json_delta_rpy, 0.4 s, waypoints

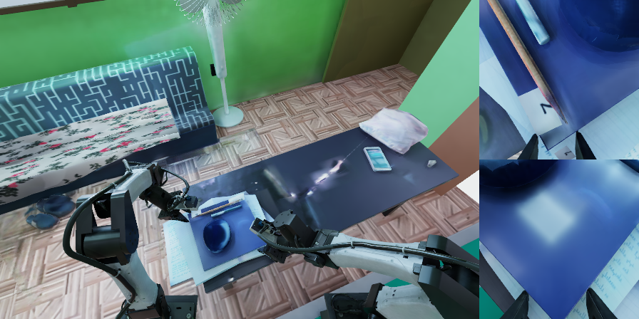R 197 -12 41, 27 58 -77, 90 -44 -2, 50. L 298 261 48, -13 -52 -84, -98 18 5, 31. Camera -40 50 802, 62 2 -79, -1 -100 -3

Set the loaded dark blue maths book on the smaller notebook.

{"right": {"position": {"x": 11.0, "y": 3.2, "z": 4.8}, "rotation": {"roll": 0.4, "pitch": -3.1, "yaw": -0.9}}, "left": {"position": {"x": -12.0, "y": -7.3, "z": -2.3}, "rotation": {"roll": -2.1, "pitch": 1.7, "yaw": 0.5}, "grip": 0.48}}
